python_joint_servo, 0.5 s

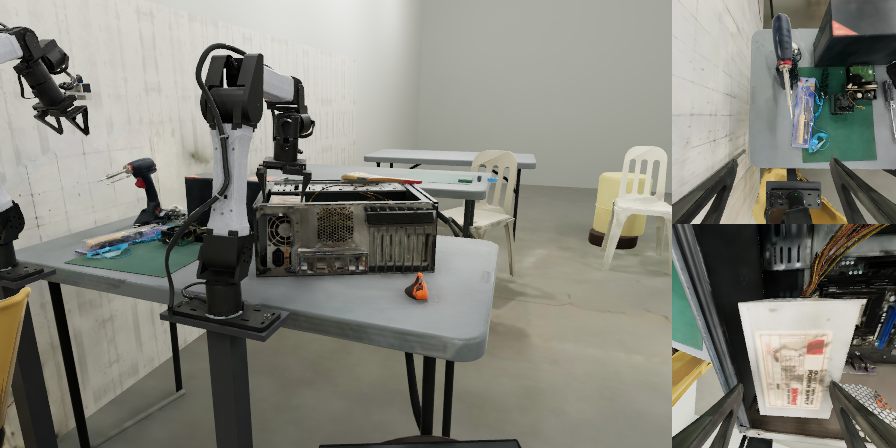R joints 6 101 94 -81 -5 -19, 325 -263 178, 2 10 -99, 41 -91 -8, 85. L joints 13 77 100 -85 6 12, 270 354 328, 48 0 -88, -1 -100 -1, 92. Camera -613 -773 393, 90 35 -26, 37 -93 0
right.servo_j([0.099, 1.771, 1.641, -1.421, -0.089, -0.325])
right.gripper.move(0.085)
left.servo_j([0.219, 1.341, 1.743, -1.490, 0.111, 0.204])
left.gripper.move(0.092)

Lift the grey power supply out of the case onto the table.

right.servo_j([0.127, 1.815, 1.571, -1.396, -0.072, -0.297])
right.gripper.move(0.092)
